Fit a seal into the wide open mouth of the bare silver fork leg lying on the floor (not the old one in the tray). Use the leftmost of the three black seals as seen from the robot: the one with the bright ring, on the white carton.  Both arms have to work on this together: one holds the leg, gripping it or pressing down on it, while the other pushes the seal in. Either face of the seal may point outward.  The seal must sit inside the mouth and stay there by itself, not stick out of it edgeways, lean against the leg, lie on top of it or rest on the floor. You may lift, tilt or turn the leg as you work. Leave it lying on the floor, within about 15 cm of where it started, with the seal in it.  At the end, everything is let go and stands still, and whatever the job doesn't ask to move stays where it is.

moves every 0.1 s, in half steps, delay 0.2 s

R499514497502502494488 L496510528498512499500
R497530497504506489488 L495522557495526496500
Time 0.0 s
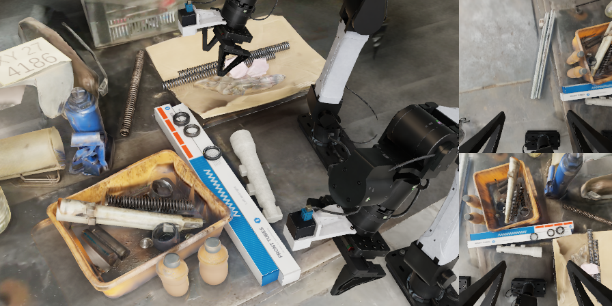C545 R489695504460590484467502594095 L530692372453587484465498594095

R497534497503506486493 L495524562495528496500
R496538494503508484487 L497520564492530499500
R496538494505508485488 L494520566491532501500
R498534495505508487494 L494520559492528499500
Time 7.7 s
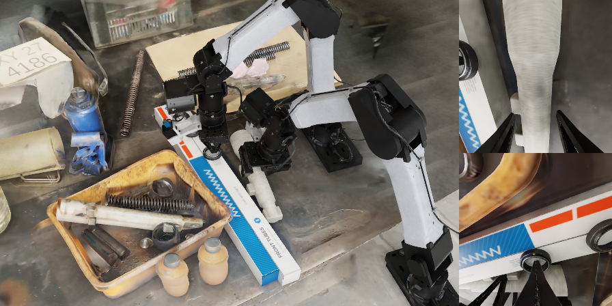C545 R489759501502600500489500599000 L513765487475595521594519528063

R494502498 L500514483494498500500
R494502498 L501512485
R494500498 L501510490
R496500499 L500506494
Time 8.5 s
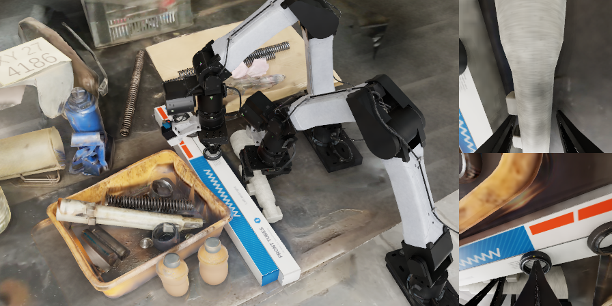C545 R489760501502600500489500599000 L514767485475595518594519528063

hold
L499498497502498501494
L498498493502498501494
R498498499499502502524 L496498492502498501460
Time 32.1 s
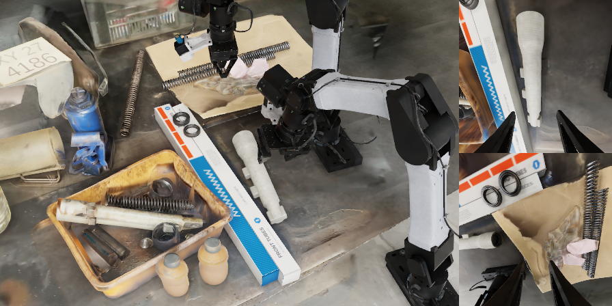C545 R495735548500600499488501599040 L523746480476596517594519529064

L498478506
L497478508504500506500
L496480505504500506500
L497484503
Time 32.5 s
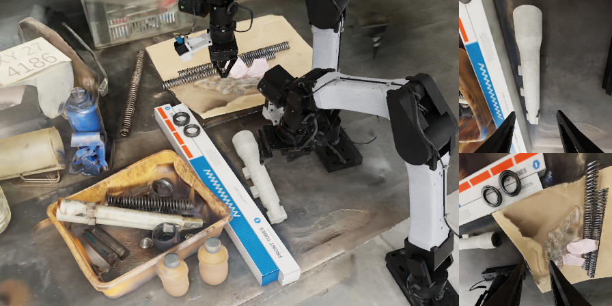C545 R495735548500600499488501599040 L523746480477596516594518529064

L495490502
L496496501
hold
hold
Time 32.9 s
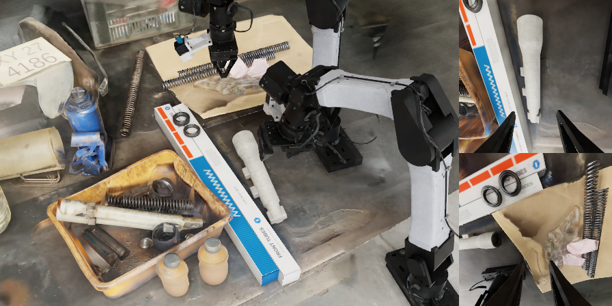C545 R495735548500600499488501599040 L523744480475595517594519529064

hold
hold
hold
hold
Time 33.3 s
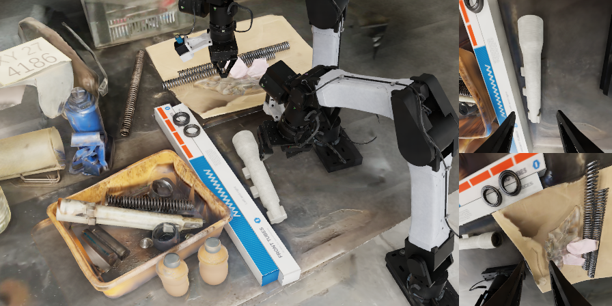C545 R495735548501600499488501599040 L523744480475595517594519529064

hold
hold
hold
hold
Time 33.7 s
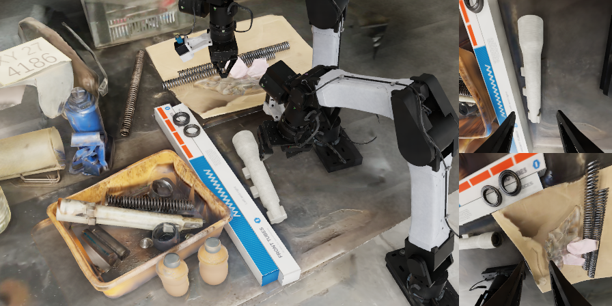C545 R495735548501600499488501599040 L523744480475595517594519529064

hold
hold
hold
hold
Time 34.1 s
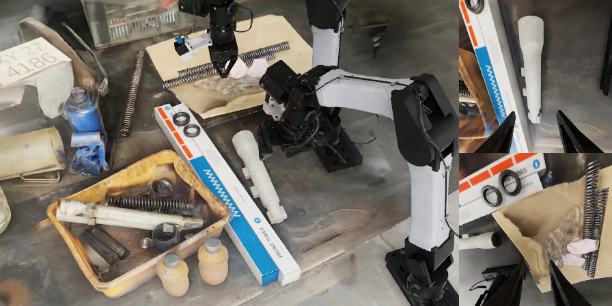C545 R495735548501600499488501599040 L523743480475595518594520529064

done
